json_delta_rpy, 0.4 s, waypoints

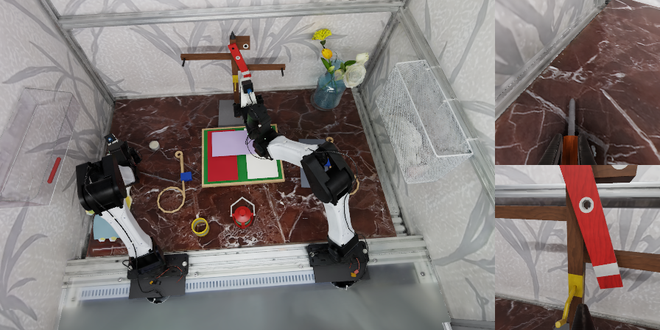R 534 -15 264, 98 20 8, 20 -98 1, 0. L 450 485 15, 72 44 -55, 52 -85 0, 15. Camera -135 4 987, 45 -2 -89, -7 -100 -1

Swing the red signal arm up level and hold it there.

{"right": {"position": {"x": 42.3, "y": 3.1, "z": 4.0}, "rotation": {"roll": -0.1, "pitch": 0.0, "yaw": 0.3}}, "left": {"position": {"x": -0.1, "y": -2.0, "z": 14.0}, "rotation": {"roll": 0.3, "pitch": -0.4, "yaw": 0.0}, "grip": 0.00}}
